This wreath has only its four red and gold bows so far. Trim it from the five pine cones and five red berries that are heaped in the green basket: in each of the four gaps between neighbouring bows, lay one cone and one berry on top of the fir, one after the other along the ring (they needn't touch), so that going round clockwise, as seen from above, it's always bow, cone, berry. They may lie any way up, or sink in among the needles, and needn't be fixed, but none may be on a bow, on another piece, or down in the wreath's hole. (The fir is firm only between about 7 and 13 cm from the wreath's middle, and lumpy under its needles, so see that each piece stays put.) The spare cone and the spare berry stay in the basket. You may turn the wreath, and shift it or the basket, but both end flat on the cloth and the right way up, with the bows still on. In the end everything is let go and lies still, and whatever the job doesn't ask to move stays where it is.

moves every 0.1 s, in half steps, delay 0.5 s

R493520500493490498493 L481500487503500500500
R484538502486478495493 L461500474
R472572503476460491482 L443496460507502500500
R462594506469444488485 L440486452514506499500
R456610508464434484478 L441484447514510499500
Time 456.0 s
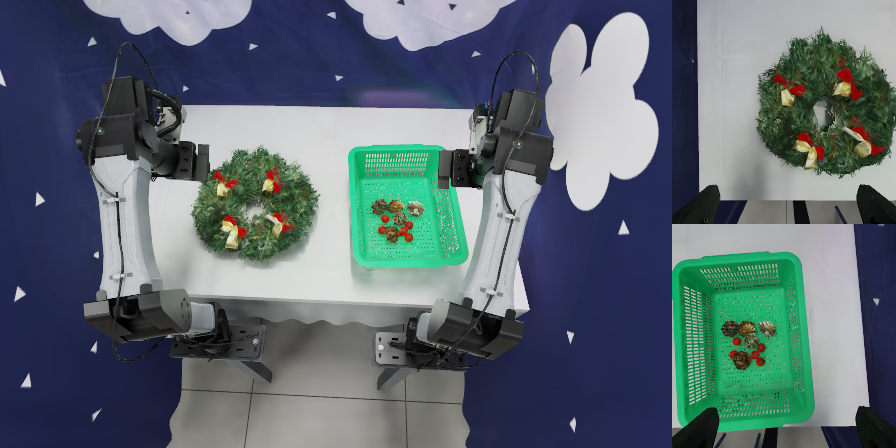C563 R567661359504588547600499493092 L428663366502590544600501494092

R456612510464430484485 L445486449514516499500
R459620508465428483480 L446488453516518501500
R462628506465428483486 L447488455517520500500
R470630503469436485487 L452486458518520501500
R477628502473444487493 L452486466518520501500
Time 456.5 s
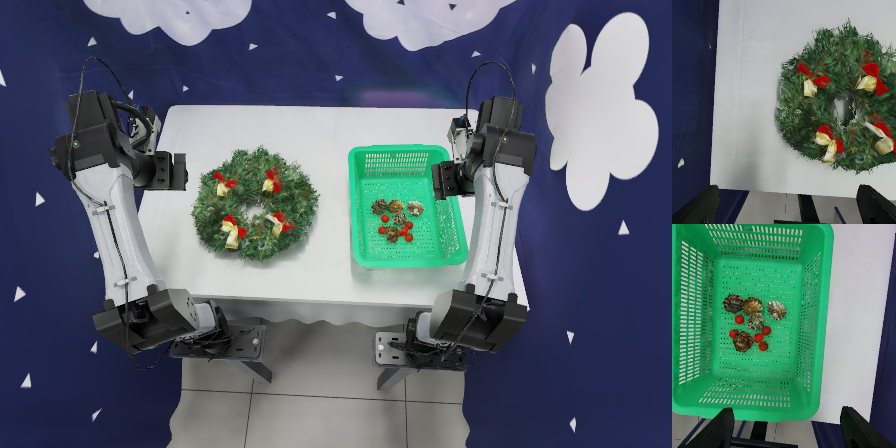C563 R561676358497595530599498517064 L414664359499590545600500502092

R489610498482458489495 L466486481517520503500
R493596498487468492500 L474486492515518504500
R498568497491478494500 L490478503515516507500
R498548497495484496500 L498476507514514505500
R499526498498488497500 L502478509511510504500
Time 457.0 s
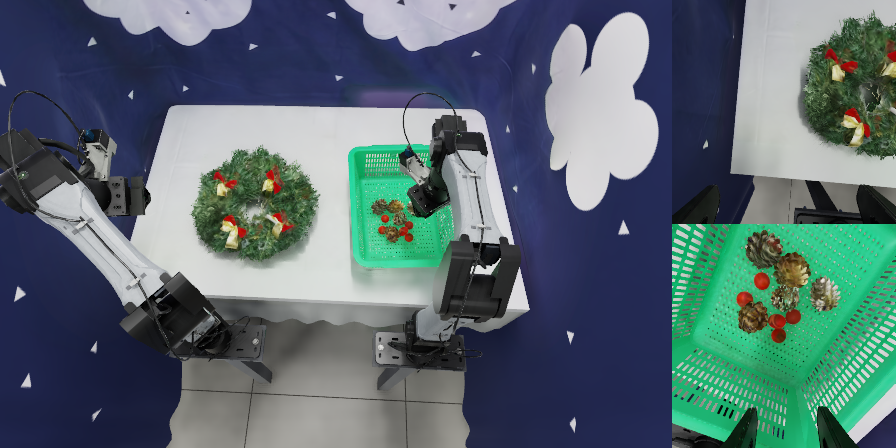C563 R554700360496600507584499553040 L401664348500588548600498503092

R497512500499492498500 L502478509511508504500
R497506502499494498500 L502478509511506504500
R497506502 L502478509511504504500
R497504502 L502482506508504504500
R497504502 L501488504
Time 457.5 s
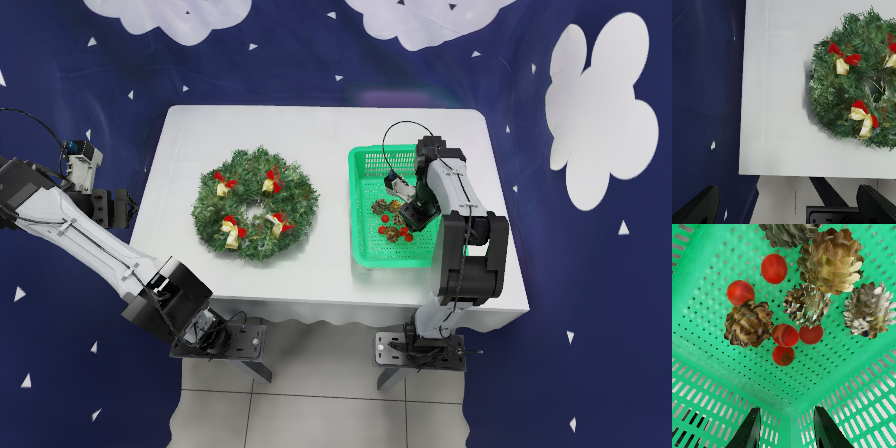C563 R554716360499600499575501566037 L396665344504586551600497497092

R497502502 L501492502
hold
hold
hold
hold
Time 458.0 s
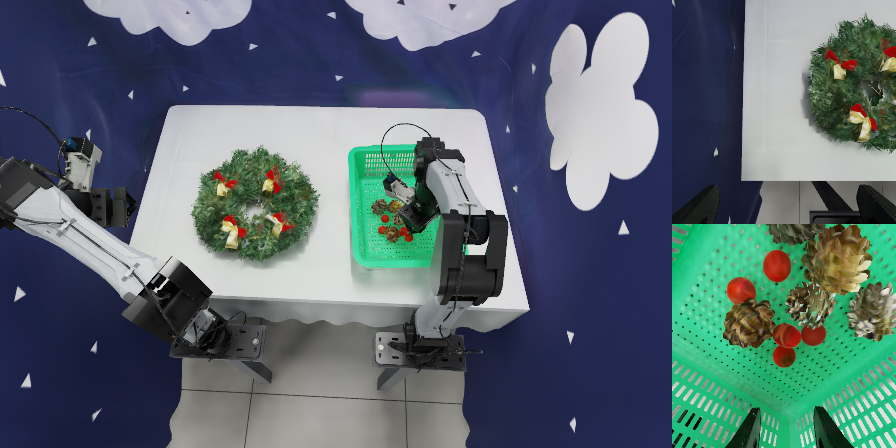C563 R554717360500600498574501568037 L396663345504584554600499495092

R496520501
R491540502
R492562493
R494570489
R499560488
R500546490
R500530493
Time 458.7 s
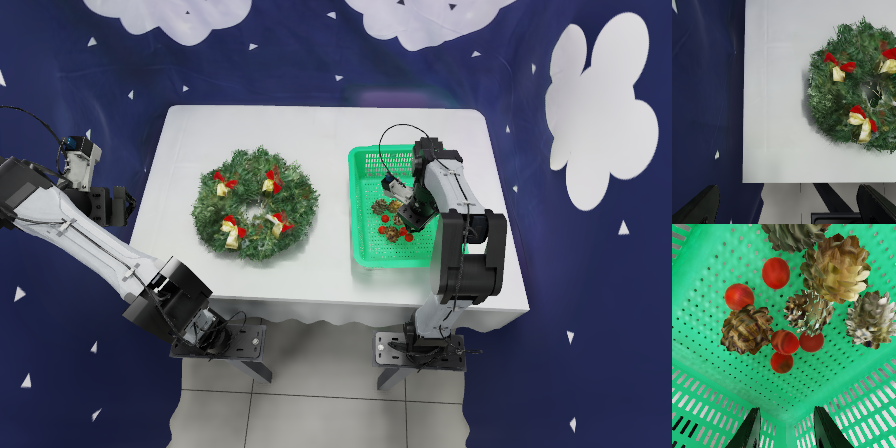C563 R553719361500600500573500569037 L396663346504584555600499494092

R501524494
R501514494
R501508494
R500502497
hold
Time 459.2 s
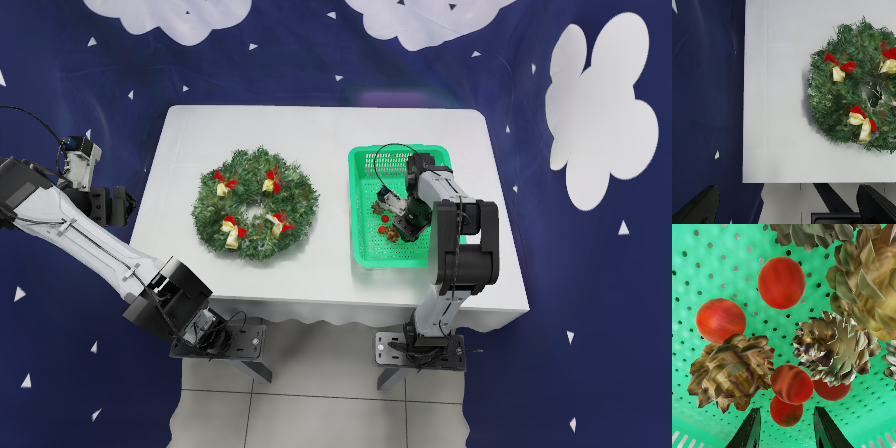C563 R552731360500600499572500570037 L396663346504584555600499494092

hold
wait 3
R500502497500502500463
R500502497500502500463
R500500500500500500479
R500500500500500500479
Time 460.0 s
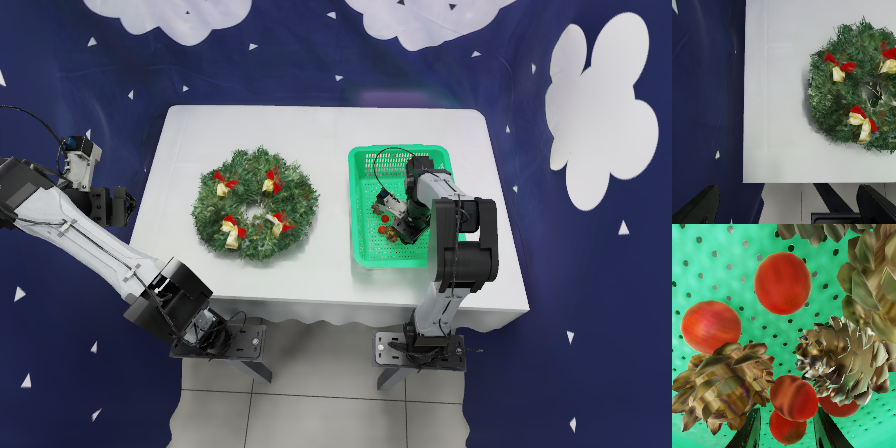C563 R552733360500600499572501569037 L396662346504584555600499494092

R500500500500500500479
R501462514506500501490
R500422530513500501490
R501374534516500501490
R499338543521500502490
R489326536524500502490
R477330527522500503490
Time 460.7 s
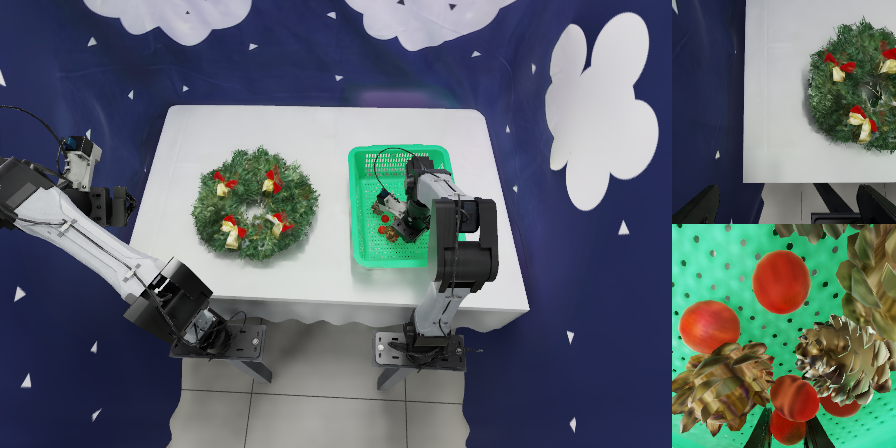C563 R552733360500600498573501569022 L396662346504584555600499494092

R435360513519500506490
R398386506519502509490
R362430495516504511490
R347458491515508514490
R341474486512512513490
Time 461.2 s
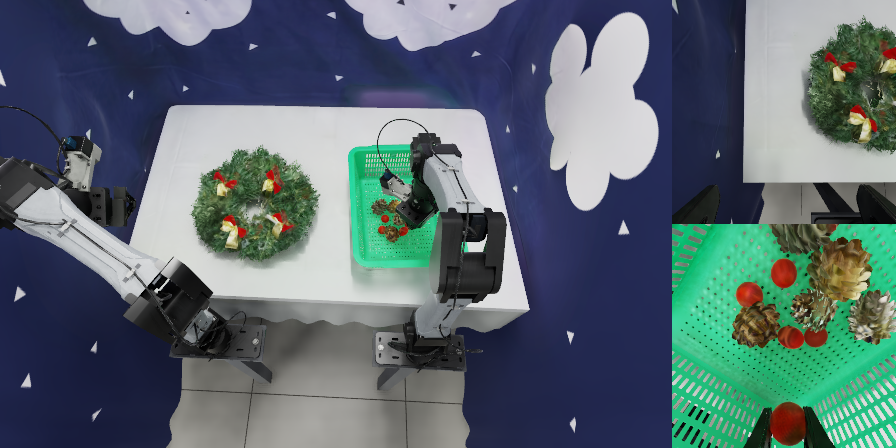C563 R552712360500600497573502569022 L396662346504584555600500494092

R342478487511516514490
R341484490511518514490
R341494493508518514490
R340492491508516514490
R338486495509516513490
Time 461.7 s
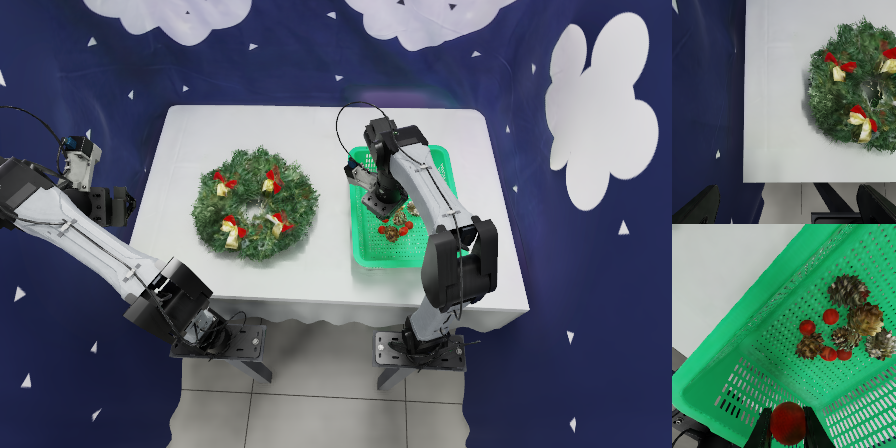C563 R528700358500600501569499573022 L396662346504584555600500494092

R339480497511516514490
R338480500512514513490
R347484501512514513490
R351490500511512512490
R382506502509512508490
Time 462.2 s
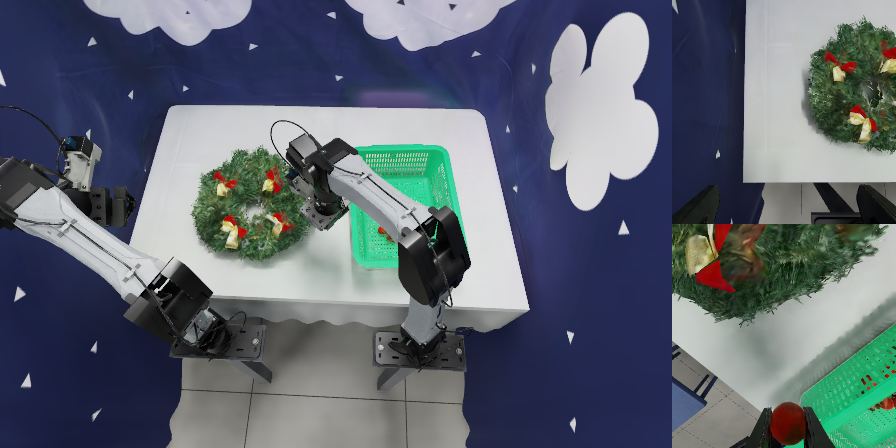C563 R496702353496600505570499572022 L396662346504584555600500494092

R408518503509510508490
R449522508508510507490
R469516513508508507490
R487500512505504504490
R498500507
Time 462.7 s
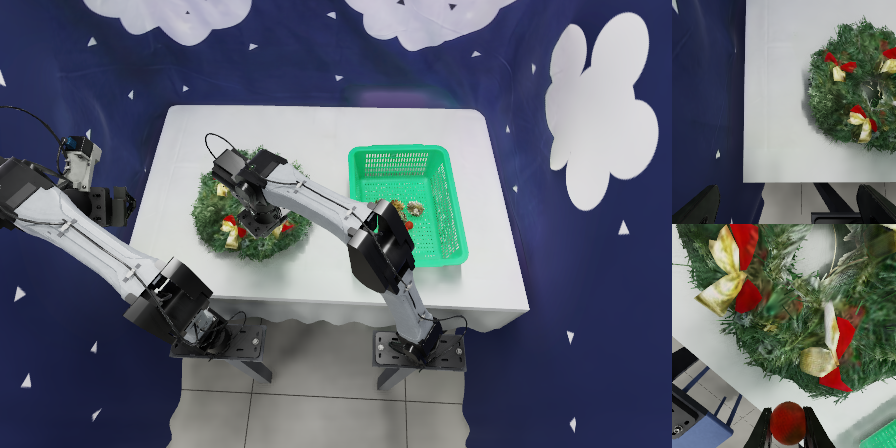C563 R463704351490599510572500570022 L396662346504584555600500494092

hold
R501498504
R501498504
R500496503
R500496503
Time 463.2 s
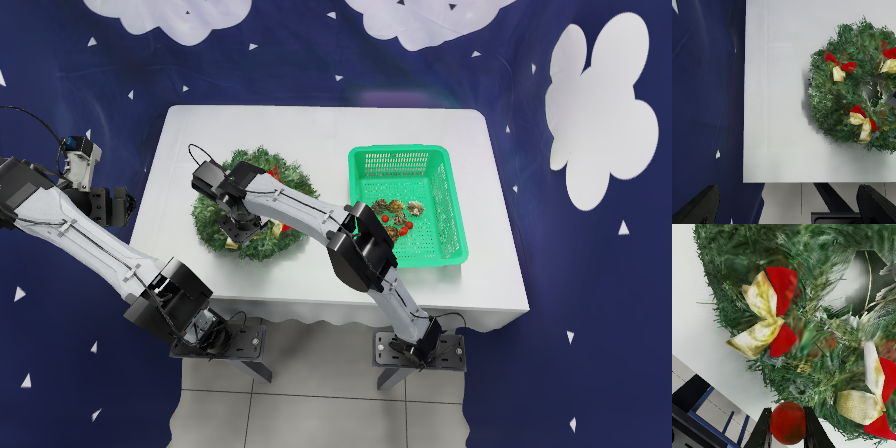C563 R454709351487598513574501567022 L396662346504584555600500494092

R498496501
R497494502
R497494502
R496492501
R496494501
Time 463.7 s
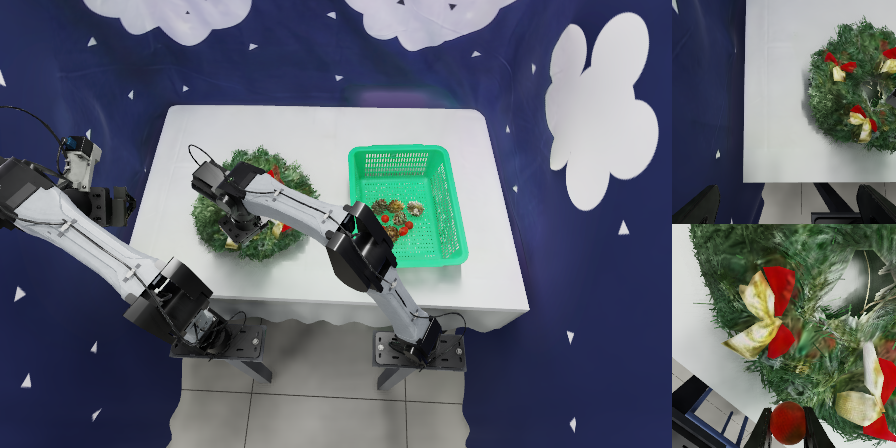C563 R454709351488598513575500567022 L396662346504584555600500494092

R497494502
hold
hold
hold
hold
R496520501
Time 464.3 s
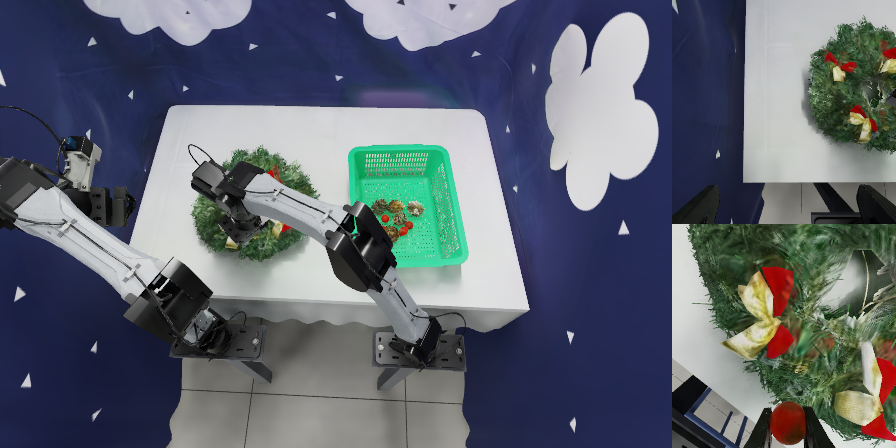C563 R454709351488598514575500567022 L396662346504584555600500494092

R494540502
R495564504
R506586495498500494490
R514586492497500492490
R517576490496500491490
R514556489495500494490
R511544492
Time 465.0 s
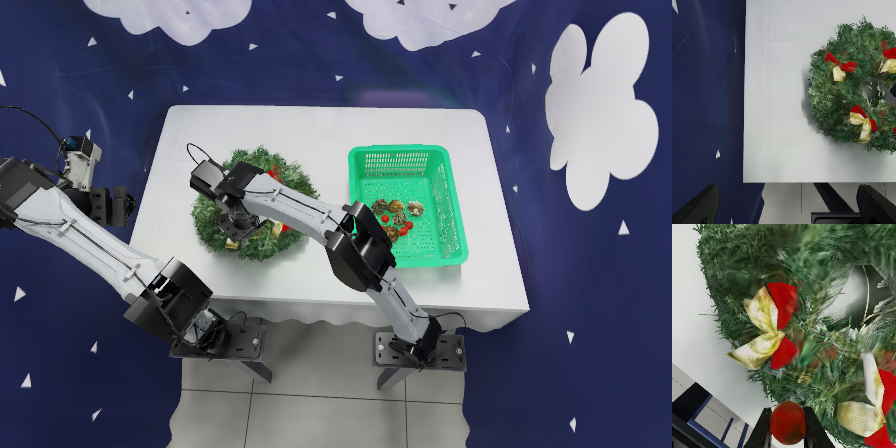C563 R451711353484597516575501567022 L396662346504584555600500494092

R511534492
R513526491
R513524491
R511522492
R511520492
